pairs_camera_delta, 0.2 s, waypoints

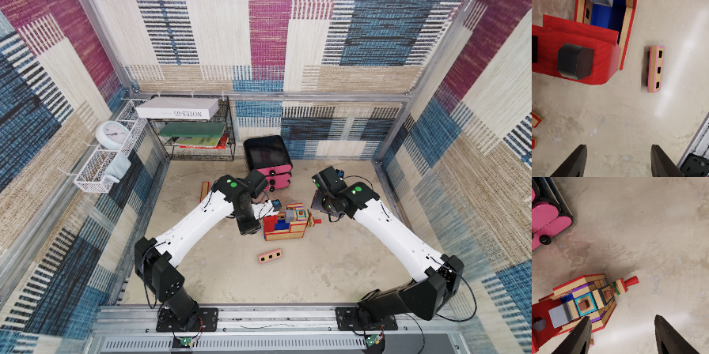R 210 98 808, 4 15 99, 94 32 -9, 57. L -52 163 782, 14 53 83, 30 78 -55, 53. Camera 911, 1 -63 -78

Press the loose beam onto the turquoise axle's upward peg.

R: position x=+3 y=+5 z=-3 rotation rx=-0.7 ry=-0.7 rz=-0.9 grip=+1 | L: position x=+30 y=+66 z=+19 rotation rx=-3.8 ry=-6.7 rz=+3.3 grip=+1
